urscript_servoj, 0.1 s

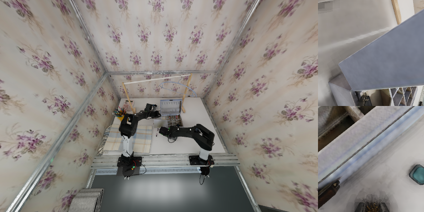R joints 58 107 61 -48 30 98, 227 -96 14, 40 -31 -86, -62 -79 -1, 17. L joints -20 118 73 -6 42 -27, 420 32 66, 22 -78 -58, -25 -62 74, 0. Camera -124 59 886, 64 -1 -77, -2 -100 0
servoj([1.0149, 1.8612, 1.0617, -0.8308, 0.5158, 1.7033]) # right
rq_move(209) # right
servoj([-0.3516, 2.0519, 1.2787, -0.1040, 0.7287, -0.4760]) # left
rq_move(255) # left

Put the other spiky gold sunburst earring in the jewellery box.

servoj([1.0141, 1.8588, 1.0645, -0.8441, 0.5006, 1.7012]) # right
rq_move(223) # right
servoj([-0.3554, 2.0641, 1.2761, -0.1231, 0.7084, -0.4753]) # left
